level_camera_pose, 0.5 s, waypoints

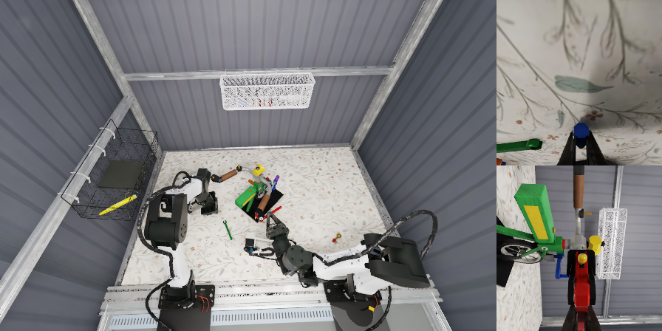R 69 687 334, -29 -5 96, -3 -100 -6, 7. L -163 880 450, 25 97 2, -13 2 99, 11. Camera 898, -1 77 64, 100 1 0
R517672333471495596497400494007 L459720363525597502487502599011

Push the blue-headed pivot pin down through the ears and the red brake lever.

R517672333471495596497400494000 L460718363526596504486500599000
